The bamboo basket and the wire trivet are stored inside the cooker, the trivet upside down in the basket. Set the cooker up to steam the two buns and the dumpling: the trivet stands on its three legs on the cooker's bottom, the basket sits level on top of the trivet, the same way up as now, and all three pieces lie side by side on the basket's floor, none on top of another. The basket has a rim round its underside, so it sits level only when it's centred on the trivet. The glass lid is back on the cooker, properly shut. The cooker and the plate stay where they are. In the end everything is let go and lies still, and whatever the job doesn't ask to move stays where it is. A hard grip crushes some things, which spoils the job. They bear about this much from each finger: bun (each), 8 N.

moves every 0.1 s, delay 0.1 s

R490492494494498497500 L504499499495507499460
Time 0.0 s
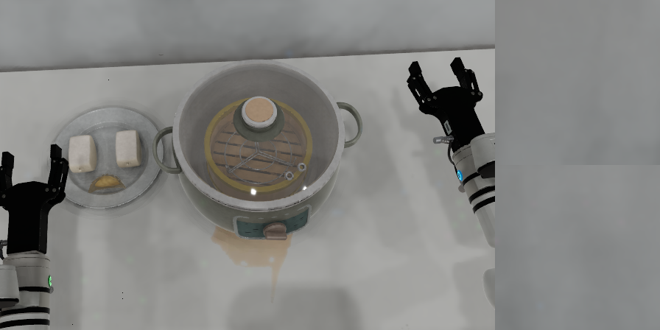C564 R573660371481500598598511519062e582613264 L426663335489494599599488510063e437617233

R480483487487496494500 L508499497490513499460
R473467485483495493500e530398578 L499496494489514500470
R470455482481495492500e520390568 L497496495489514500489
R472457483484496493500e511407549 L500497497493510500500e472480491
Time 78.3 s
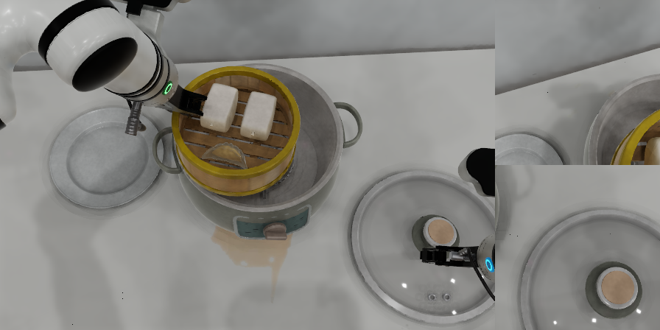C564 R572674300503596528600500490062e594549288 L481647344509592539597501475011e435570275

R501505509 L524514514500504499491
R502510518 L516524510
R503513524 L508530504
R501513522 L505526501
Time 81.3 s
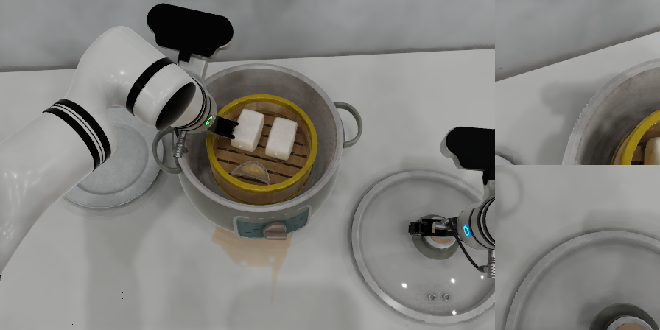C564 R574687313503596528600500490062e590557291 L489673350512591539596499472011e450583275

hold
hold
hold
R500499500500501500460 L500500499499500499514
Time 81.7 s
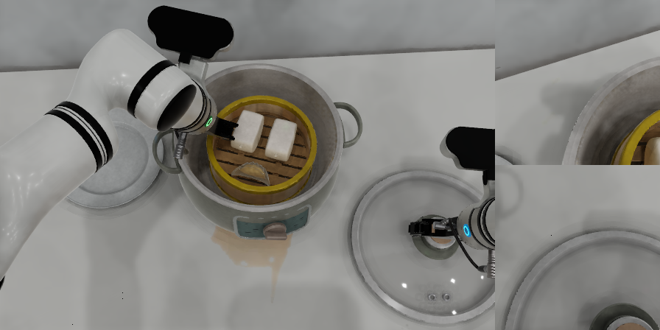C564 R574687313503596528600500490062e590557291 L489674350512591539596500471011e450584275

R500499500500501500460 L500500500499500499510
R500499501500500500460 L500500500500500500507
R499499501500500500460
R500499501500500500460
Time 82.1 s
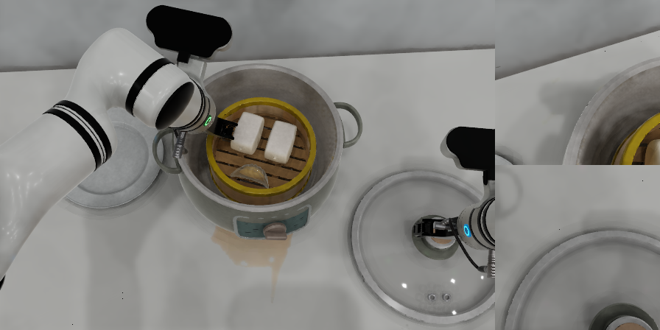C564 R574687313503596528599500490048e590557291 L489674350512591538596499472020e450584275

R500499501500500500460
R500485501 L499493497501500505500
R500471501 L498486494502500510500
R500455503 L500470489502501507500
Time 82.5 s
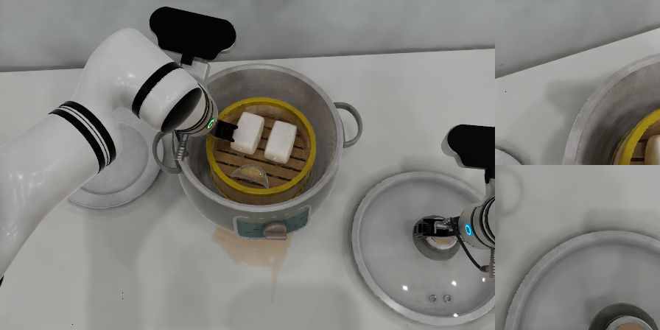C564 R573685312503596527599500490048e590555291 L489674349510592538596501472020e450583275

R501445505 L499460485
R500441506 L489454483
R498440507 L483453481
R492447508 L478465482
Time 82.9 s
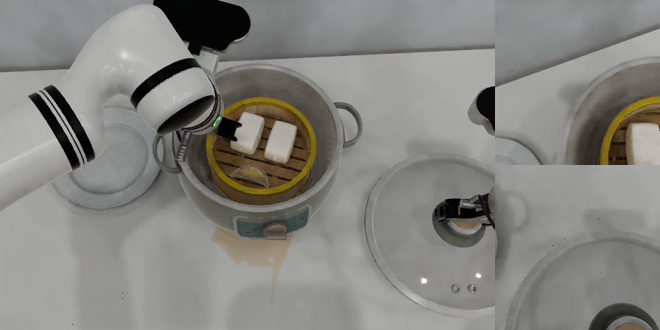C564 R575664311504597526599498490048e586533285 L489658341505592540595507471020e443576276

R486455510503499502490 L474479486
R484461510502497502490e473466476 L473487486
R475475513502495501490 L475490488
R467487516501496502490 L475492488
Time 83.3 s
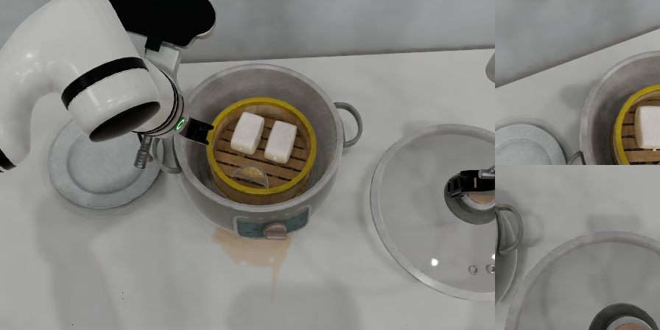C564 R571647314503596527600498495048e577517277 L480649335505591540595508471020e432571274

R469493517500495501490 L476494488
R474497515500494500490 L476493488
R471500515500493500490 L476493488e477489487
R469501516500492500490 L476493489e478488486
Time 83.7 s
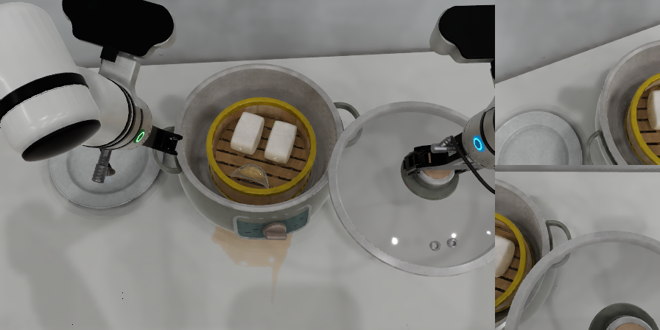C564 R558644320499596528600500505048e578519278 L471646330505592540595508471020e423569269

R482502510499496500490 L485496494
R483502509499497500490 L485496493
R477502511500494499490 L483494490
R464500516501492501490 L477493488
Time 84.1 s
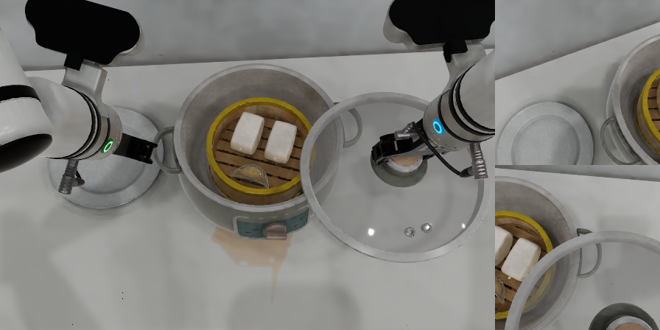C564 R548645325497596527599499514048e576522281 L465644326505592540595508471020e417566265

R480501510500495500490 L485496493
R482502509499496500490 L486496493
R476502512499494499490 L484494490
R464500517500492501490 L477493488
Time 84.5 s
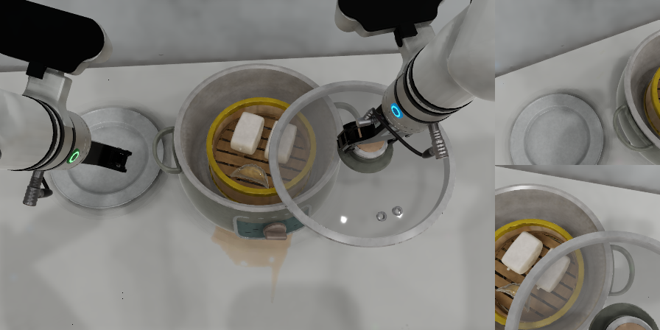C564 R540645329495596527598499522048e572526284 L460643323505592540595508471020e412564261

R480501510500496500490 L484496493
R483503508500496500490 L485496493
R475502512500493500490 L484494490
R469500514500494501490 L481495490
